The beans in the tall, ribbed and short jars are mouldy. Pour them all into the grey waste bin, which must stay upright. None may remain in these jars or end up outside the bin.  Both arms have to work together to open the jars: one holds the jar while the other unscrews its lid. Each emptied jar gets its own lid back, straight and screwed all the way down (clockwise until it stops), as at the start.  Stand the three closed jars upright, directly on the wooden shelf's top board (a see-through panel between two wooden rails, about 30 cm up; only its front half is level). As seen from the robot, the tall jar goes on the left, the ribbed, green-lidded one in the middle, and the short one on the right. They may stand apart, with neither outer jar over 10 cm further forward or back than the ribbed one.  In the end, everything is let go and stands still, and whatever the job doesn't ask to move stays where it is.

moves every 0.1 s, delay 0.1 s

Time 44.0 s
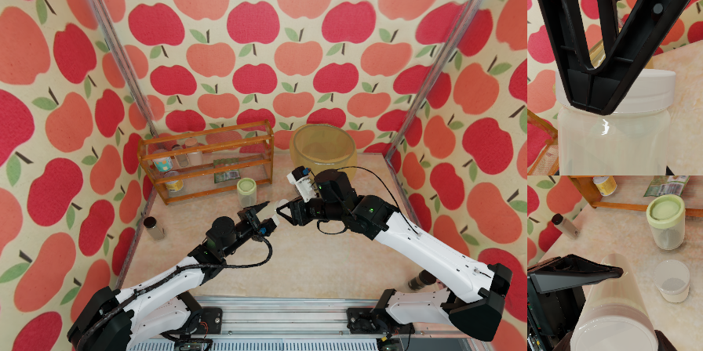C550 R514651343430559540568539562054 L508662349574505567548566442054

R500499500499501501540 L498492503503498499490
R500499500498503501540 L498493503503498499490
R504495500497505501530 L498493503502498499490
R509489501498507501505 L497496504501497499490
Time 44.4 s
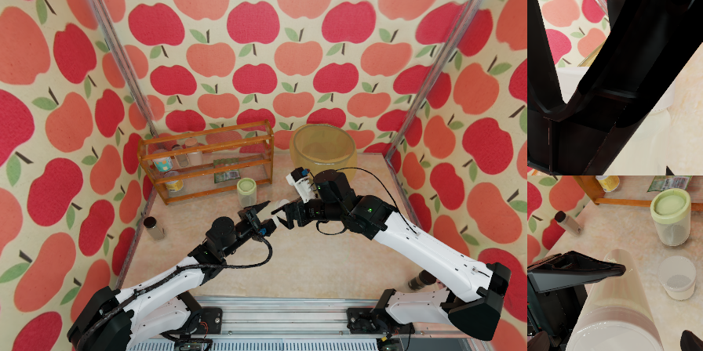C550 R513653342429560537568542560093 L509661348575503566548567443054

R516481498499507501500 L497498504500497500490
R522473497500506501500 L496499505500497500490
R530461494502506502500 L496500505499497500490
R537452491503506502500 L496500505499496500490
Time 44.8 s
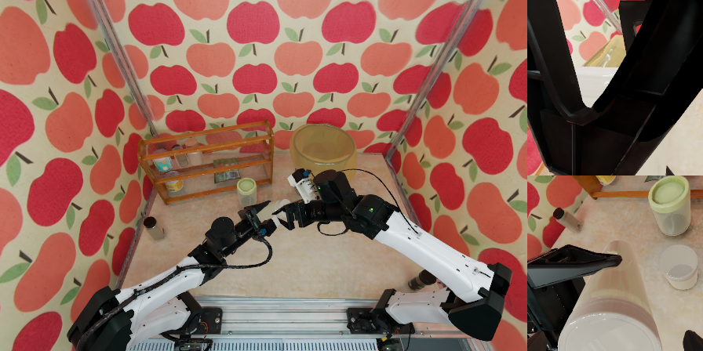C550 R515652340430562535569545557095 L509661348575502566547568443054

R532460494504506501500 L496500505499496500490
R527466496506504499500 L485495513499493497490
R523473498507503497500 L474490522499490494490
R522477501507503497500 L464485527499488491490
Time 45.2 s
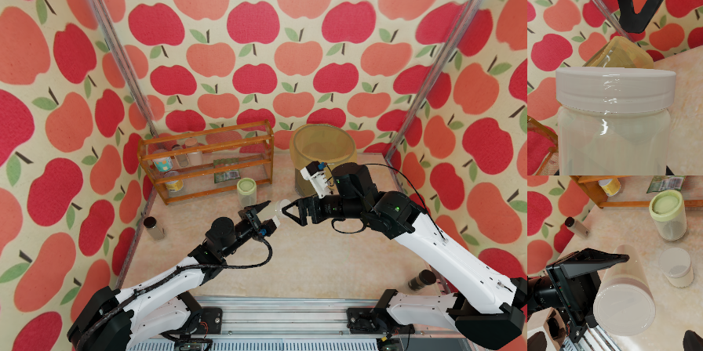C550 R521641337429560537568547556095 L507660349574501567549567445054

R521477502507503497500 L458482528499488488490
R520479501506503497500 L459480525499489487490
R518481501506503498500 L471487516498493490490
R513485507507503497500 L471488514498493490490
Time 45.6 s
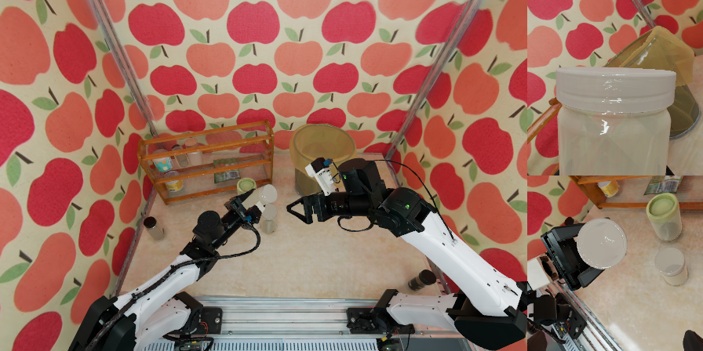C550 R523638337429560538569546556095 L496655357566494575560564452054

R509489513507503496500 L467487515499492490490
R505489519508503495500 L458484519499489489490
R506490517507503496500 L469489514499492491490
R503493522508503495500 L470487514499492490490
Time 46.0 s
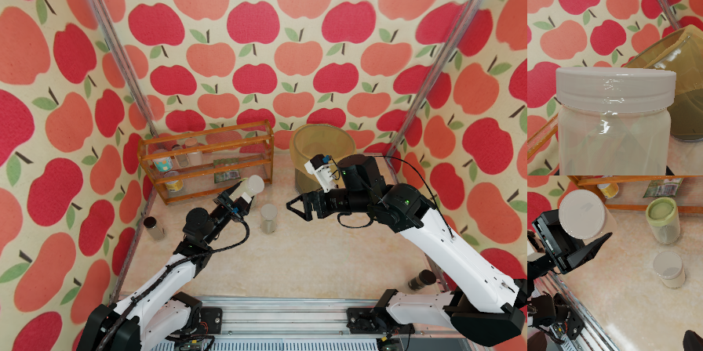C550 R523637339430561538569544558095 L487650362560488579568559458054

R500493526509503494500 L468484516499491490490
R496493532510502493500 L459481521499488489490
R493498536510502492500 L458477524499486488490
R492500538511503492500 L460477525498486488490
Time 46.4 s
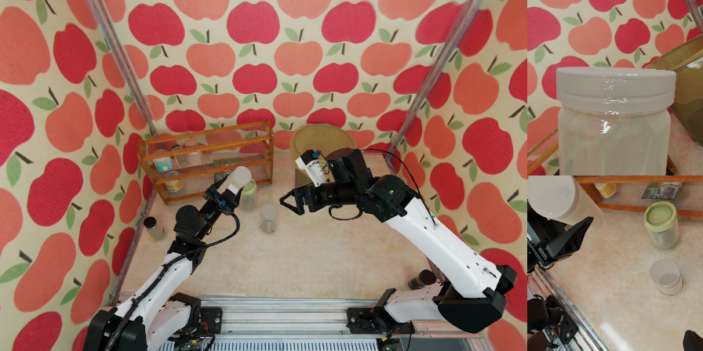C550 R518639345432563537569540560095 L477645366552482584576555465054

R491500539512503492500 L460479526497486488490
R490501541513503492500 L459480528496485488490
R488503542513503492500 L459482529496484487490
R487505543513502492500 L459483531495482487490
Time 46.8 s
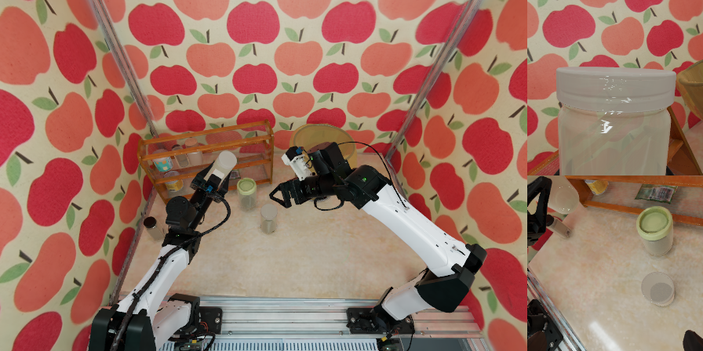C550 R512645354436568537571534561095 L468636373541476588584548474054

R493498533513502494500 L467492524495485489490
R493499533513502494500 L464491524495485489490
R491500533513502494500 L460492525494484488490
R486505539514502493500 L454488529494483487490
